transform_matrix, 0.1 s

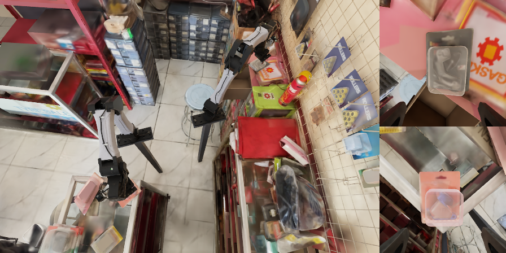R 282 -305 388, 12 -24 -96, -88 -47 1, 92. L -264 633 416, -12 25 -96, 94 34 -2, 91. Camera 466 -26 1313, -39 11 -91, 28 96 0
right matrix: 0.453 -0.883 0.120 0.282 -0.850 -0.469 -0.241 -0.305 0.269 0.007 -0.963 0.388; gripper: 0.092
left matrix: -0.325 0.939 -0.116 -0.264 0.905 0.344 0.251 0.633 0.276 -0.024 -0.961 0.416; gripper: 0.091

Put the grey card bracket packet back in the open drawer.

right matrix: 0.454 -0.883 0.119 0.282 -0.850 -0.469 -0.241 -0.304 0.268 0.008 -0.963 0.388
left matrix: -0.307 0.948 -0.080 -0.264 0.921 0.317 0.225 0.641 0.238 -0.004 -0.971 0.405; gripper: 0.092
